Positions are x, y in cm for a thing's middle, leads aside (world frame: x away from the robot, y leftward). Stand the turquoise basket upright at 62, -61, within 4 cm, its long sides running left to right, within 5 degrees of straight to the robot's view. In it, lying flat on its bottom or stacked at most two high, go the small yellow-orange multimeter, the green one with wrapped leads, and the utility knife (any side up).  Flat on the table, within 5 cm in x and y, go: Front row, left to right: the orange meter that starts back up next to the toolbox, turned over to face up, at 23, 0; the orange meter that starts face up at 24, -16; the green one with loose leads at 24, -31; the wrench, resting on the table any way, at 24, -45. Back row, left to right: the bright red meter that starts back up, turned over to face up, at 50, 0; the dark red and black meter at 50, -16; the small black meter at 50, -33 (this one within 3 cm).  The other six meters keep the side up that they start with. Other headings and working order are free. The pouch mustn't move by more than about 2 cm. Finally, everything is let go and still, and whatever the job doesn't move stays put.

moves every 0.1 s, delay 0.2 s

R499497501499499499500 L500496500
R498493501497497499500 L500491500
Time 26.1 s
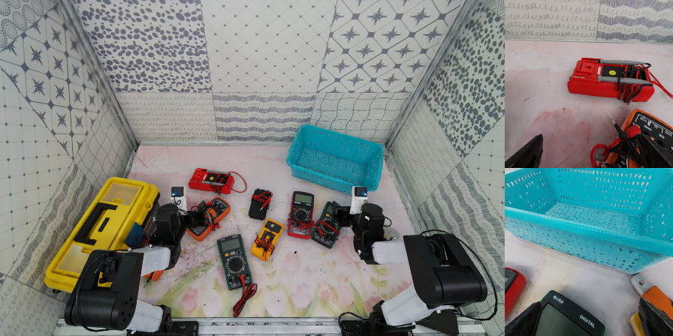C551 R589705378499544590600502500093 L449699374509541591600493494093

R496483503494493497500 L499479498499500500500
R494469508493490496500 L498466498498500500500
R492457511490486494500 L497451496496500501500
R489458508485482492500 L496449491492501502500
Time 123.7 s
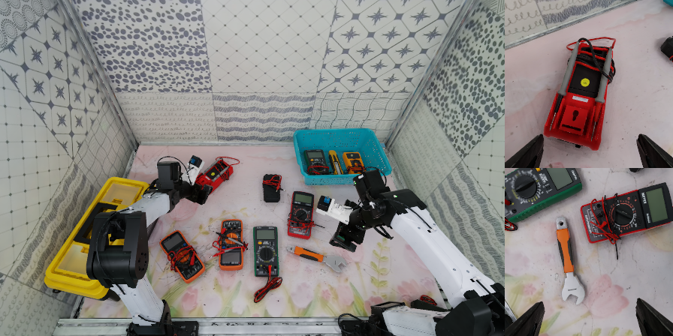C551 R567681340469593518546498589090 L457700394537565566588500452092

R505492495496501500500
R503492497
R502497497
R501503496
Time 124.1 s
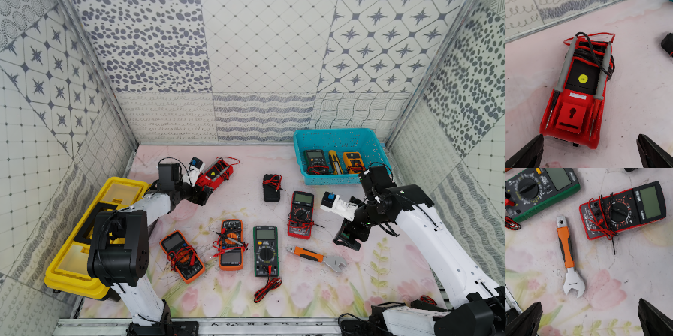C551 R569678340469593518547499588092 L457701394537566566587499451092

R501507496
R501510496
R501512497
R501509498
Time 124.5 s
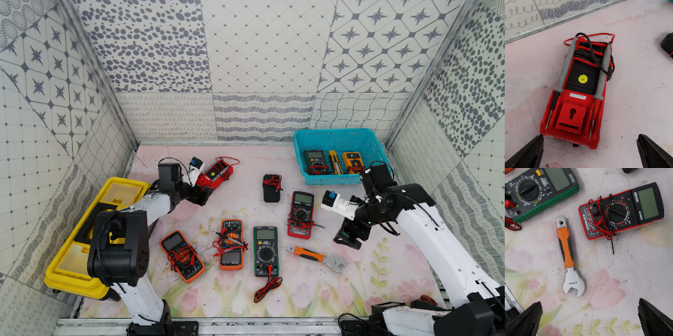C551 R569678339469594517547500588092 L457701394537566566587499451092

R501505499
R501503499
R500503499
R500503498
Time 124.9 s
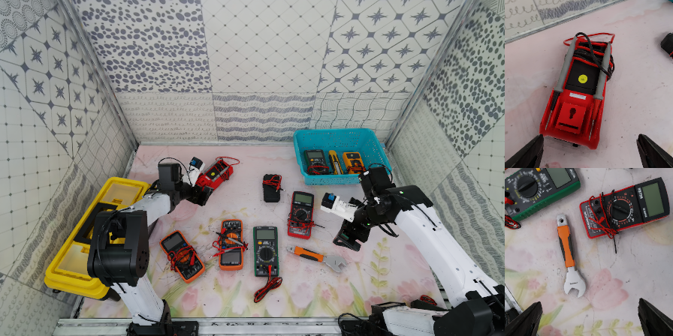C551 R569680339469594516547500588092 L457701394537566566587499451092

R500503498
R500503498
R501503498
R501503498
R501503498
R501503498
R500503498
R500502498
R500502499
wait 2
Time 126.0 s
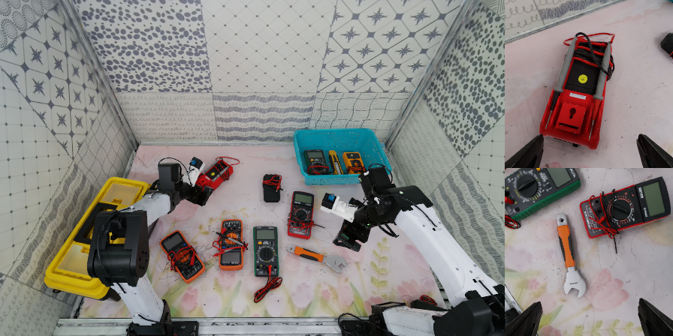C551 R569681339469594516547501588092 L457701394537566566587499451092

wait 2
L500500502499501501500
L500500503498502501500
L499500507496505502500
L498498511495508503500
L496497513494510505500
L494498510493511505500
L495502506492510505500
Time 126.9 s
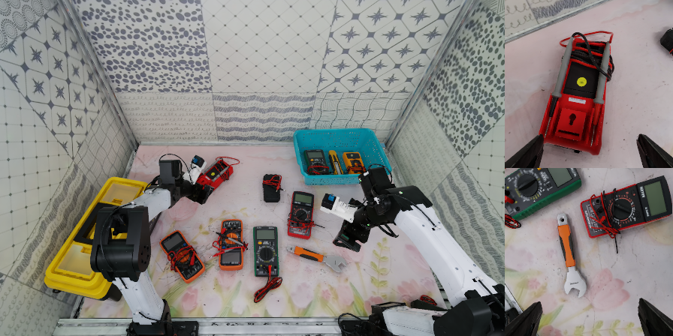C551 R569681339469594515547501588092 L457701397539568562584500446092

L497504500492508503500
L498504498492507503500
L497503500492507503500
L496500503493507503500
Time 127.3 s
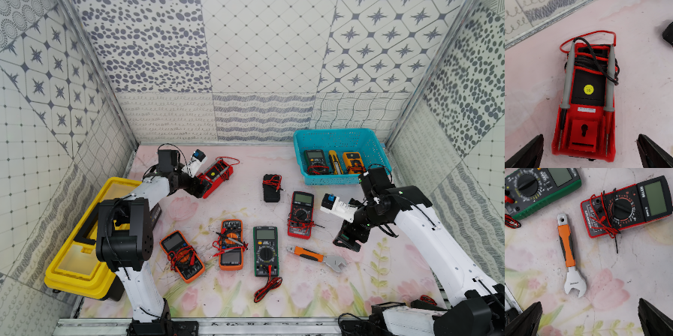C551 R569681339469594515547501588092 L456701400541572555579501439092

L496500503494506502500
L496501499494506502500
L497502497495504501500
L498501496496502500500
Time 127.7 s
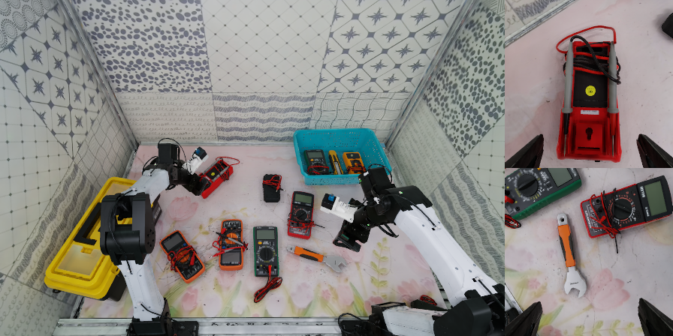C551 R569681339469594515547501588092 L455701402542576549575501434092

L498500497497501500500
L498499498
L498498499
L498498500
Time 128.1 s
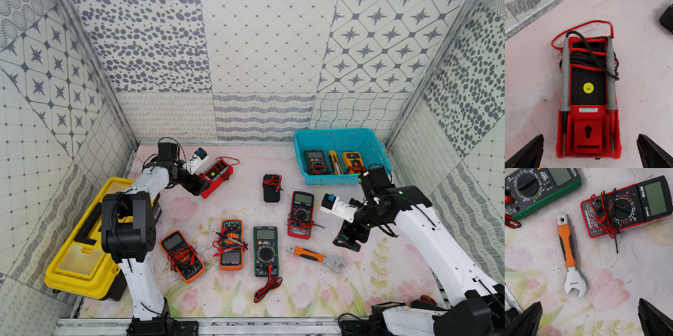C551 R569681339469594515547501588092 L455702402543577547574501432092

L498498500
L498497500
L498497500
L498498500
L498497500
L498497500
L498497500
L499498502
L499499503
L501503506499501499500
L503509507
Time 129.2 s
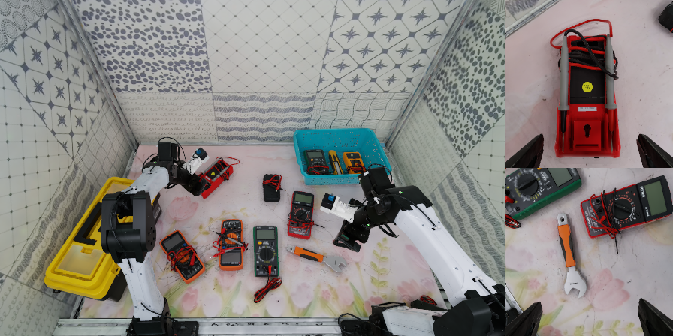C551 R569681339469594515547501588092 L455702402543578547573500432092

L506516508
L508520509
L509522512
L510524513
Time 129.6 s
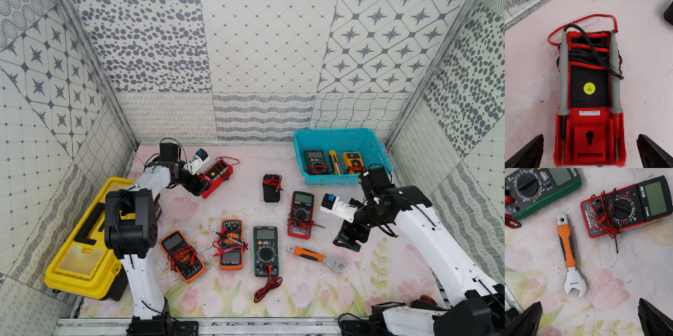C551 R569681339469594515547501588092 L455707403543579544573499432092

L512524513
L513523512
L510517510
L507512508
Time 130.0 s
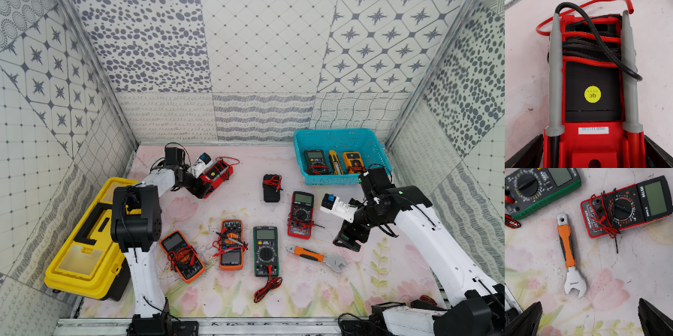C551 R569681339469594515547501588092 L458716406544578544572499431092

L505506506
L504503505
L503502503
L503503502
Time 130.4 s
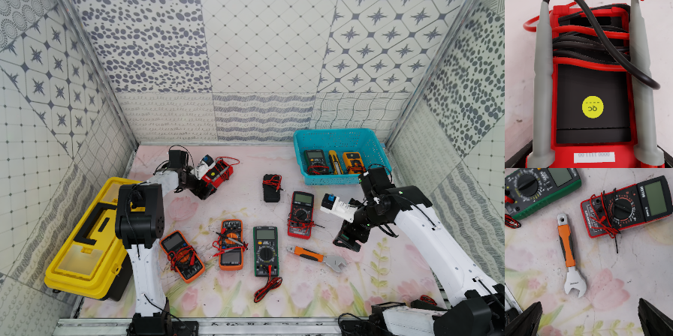C551 R569681339469594515547501588092 L459718408544577545572500431092

L503503501498499500495
L503503501498499500495
L503503501498499500492
L503502502499499501492
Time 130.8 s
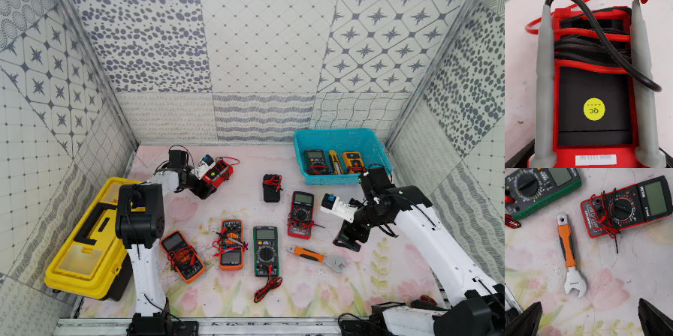C551 R569681339469594515547501588092 L459718408544577545572499431088

L502501502499499501492
L501500503500499501492
L501500503500499501495
L501500503500499501495
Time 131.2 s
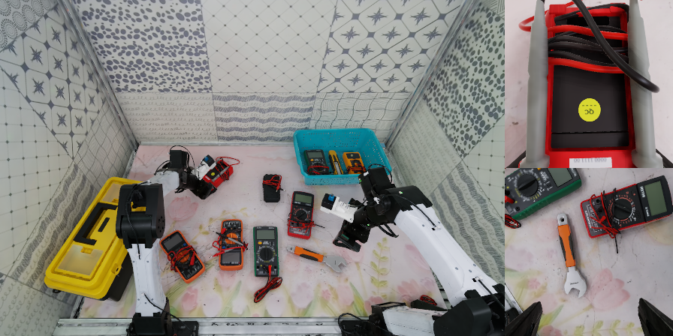C551 R569681339469594515547501588092 L459719407545578544572499430083

L501495503500499501506
L501489503
L500474503
L499460503501499502500
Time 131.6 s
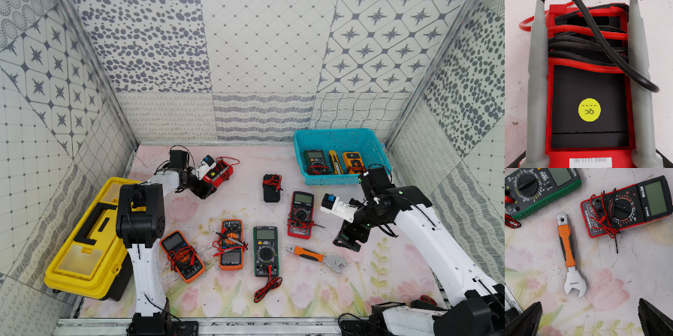C551 R569681339469594515547501588092 L459718407544578544572499430083

L500460503
L499448505505501504500
L498434508508502507500
L497429510510503507500
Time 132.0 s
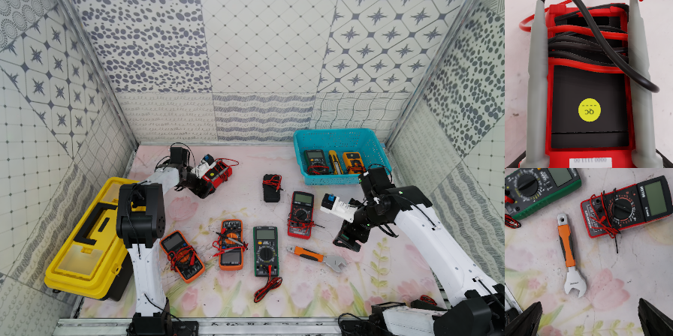C551 R569681339469594515547501588092 L458718405541582539573496432083

L493420510513505512500
L495430508513504510500
L492427506513505515500
L495438505512505511500
